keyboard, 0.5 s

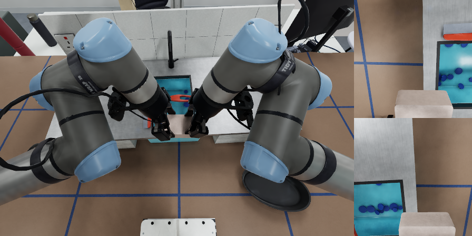R 31 456 232, -34 94 0, 0 0 -100, 58. L -19 454 229, 35 94 -1, 1 0 100, 76. Camera 700, -1 87 49, 100 1 0

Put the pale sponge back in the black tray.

R> x40 L> a2 r5 z4
